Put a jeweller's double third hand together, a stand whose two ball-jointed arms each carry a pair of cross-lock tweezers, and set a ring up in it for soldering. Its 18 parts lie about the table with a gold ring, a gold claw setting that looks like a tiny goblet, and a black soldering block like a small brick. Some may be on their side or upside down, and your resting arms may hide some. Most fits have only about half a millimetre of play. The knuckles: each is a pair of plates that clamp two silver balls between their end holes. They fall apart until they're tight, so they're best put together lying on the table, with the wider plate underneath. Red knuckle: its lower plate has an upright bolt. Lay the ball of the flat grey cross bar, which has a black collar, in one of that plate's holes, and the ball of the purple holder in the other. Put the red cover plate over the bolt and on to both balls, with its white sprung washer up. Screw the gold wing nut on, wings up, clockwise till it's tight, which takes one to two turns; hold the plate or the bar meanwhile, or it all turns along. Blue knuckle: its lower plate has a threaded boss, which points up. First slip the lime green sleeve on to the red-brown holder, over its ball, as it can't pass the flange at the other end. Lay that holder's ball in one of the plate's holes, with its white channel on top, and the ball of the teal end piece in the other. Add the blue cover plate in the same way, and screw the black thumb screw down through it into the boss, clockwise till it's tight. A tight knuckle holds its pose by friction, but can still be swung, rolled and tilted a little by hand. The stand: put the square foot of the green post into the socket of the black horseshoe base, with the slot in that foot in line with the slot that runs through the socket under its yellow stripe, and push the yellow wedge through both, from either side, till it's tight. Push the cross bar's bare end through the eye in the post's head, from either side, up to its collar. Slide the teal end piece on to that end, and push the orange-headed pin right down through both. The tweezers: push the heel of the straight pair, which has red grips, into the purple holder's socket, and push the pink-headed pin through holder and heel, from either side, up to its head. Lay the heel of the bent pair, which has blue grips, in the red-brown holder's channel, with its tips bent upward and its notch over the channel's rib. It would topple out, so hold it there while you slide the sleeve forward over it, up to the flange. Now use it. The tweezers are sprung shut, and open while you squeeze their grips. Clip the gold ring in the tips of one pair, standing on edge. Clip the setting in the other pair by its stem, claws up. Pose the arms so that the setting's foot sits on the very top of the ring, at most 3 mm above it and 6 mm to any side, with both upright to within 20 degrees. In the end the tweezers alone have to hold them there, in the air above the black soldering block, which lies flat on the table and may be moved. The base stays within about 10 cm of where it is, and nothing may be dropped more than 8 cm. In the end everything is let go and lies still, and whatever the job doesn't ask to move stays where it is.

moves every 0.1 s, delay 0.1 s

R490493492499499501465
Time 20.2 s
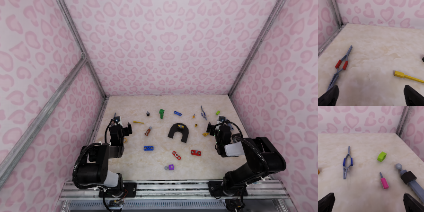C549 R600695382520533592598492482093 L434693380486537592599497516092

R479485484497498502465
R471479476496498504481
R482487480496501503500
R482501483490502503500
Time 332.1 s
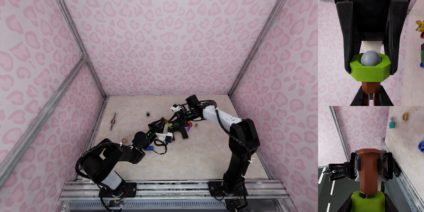C549 R513660357407518467519598499038 L507661366563485576522598501020

R496504506 L499502501
R498503504
R499502503
R500501502
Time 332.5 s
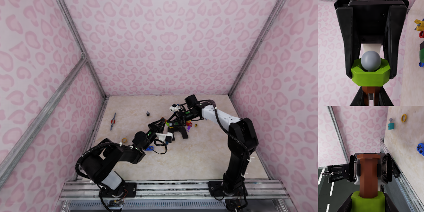C549 R512661358407519467520598499038 L507661366563486576521598500020

hold
hold
hold
R498501502500499500490
R496501504
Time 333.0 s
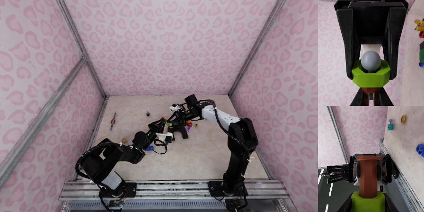C549 R512661359407519468521598500038 L507661366563486576521598500020

R495501505500498500490
R495501504499498500490
R498501502
hold
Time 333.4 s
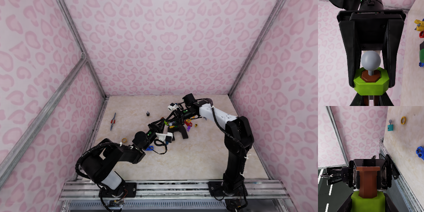C549 R509661361408520466521598500038 L507661366563486576521598500020

R502500499500500501490
R502500499
R502500499
R502500499
R502500498
R501500498
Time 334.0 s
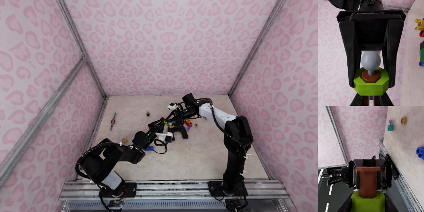C549 R509662361408520466521598500038 L507661366563486577521598500020

R501500498
R501499498
R501499498 L500498499
R501499498 L501498499
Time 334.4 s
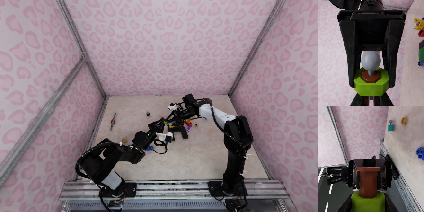C549 R509662361408519466520598500038 L507662366563487577521598500020

R501498498 L500498499
R501498499 L500498499
R501498499 L500498499
L500498499
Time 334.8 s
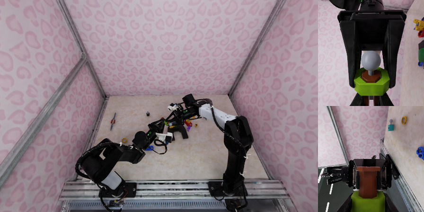C549 R509662361408519466520598500038 L507662366563487576521598500020

hold
hold
hold
hold
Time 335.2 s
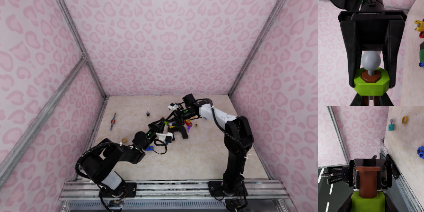C549 R510661360408519466520598500038 L508661366563486576521598500020

hold
R500501501501500500514
R500501501501500500510
R507499504501500500509
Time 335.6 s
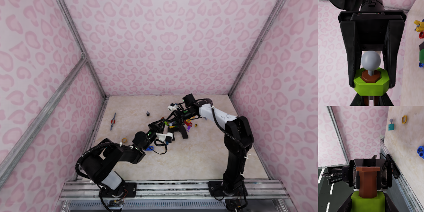C549 R510661360408519466520598499043 L508661366564486576521598500020

R513498506 L499501501
R516496508 L499502501
R513501508 L499502501
R511506505 L499504501
